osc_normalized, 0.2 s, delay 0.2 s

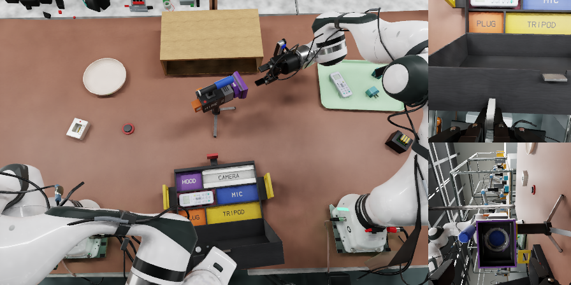R 502 -158 195, -44 90 0, 0 0 -100, 90. L -174 51 251, 1 1 -100, 11 -99 -1, 11. Camera -57 17 1048, 33 0 -94, -2 -100 0

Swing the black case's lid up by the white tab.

[0.000, 0.000, 0.000, 0.000, 0.000, 0.000, -1.00, 0.004, 0.005, -0.004, 0.005, -0.002, -0.001, 0.21]
